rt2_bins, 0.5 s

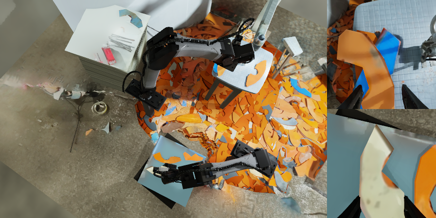R -281 27 95, -18 49 -85, 94 35 0, 60. L 309 40 558, 53 0 -85, 2 -100 1, 58. Camera -266 35 1420, 24 15 -96, 53 -85 0

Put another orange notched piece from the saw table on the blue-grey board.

0 128 128 128 128 128 128 187 127 128 128 128 128 128 107
